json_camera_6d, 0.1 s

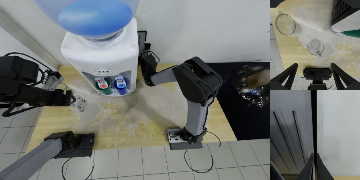R 60 -272 577, -5 -92 40, 100 -4 5, 8. L -350 50 409, -6 24 97, 100 -3 7, 91. Camera 563, 3 -42 -91
{"right": {"position": [0.060, -0.272, 0.577], "rotation": [0.033, -0.401, -0.915, 0.998, -0.035, 0.051], "gripper": 0.008}, "left": {"position": [-0.350, 0.050, 0.409], "rotation": [-0.041, -0.970, 0.241, 0.998, -0.026, 0.066], "gripper": 0.091}}

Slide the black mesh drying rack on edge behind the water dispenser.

{"right": {"position": [0.059, -0.264, 0.595], "rotation": [0.021, -0.418, -0.908, 0.999, -0.036, 0.040], "gripper": 0.034}, "left": {"position": [-0.350, 0.050, 0.408], "rotation": [-0.041, -0.970, 0.241, 0.998, -0.026, 0.065], "gripper": 0.092}}
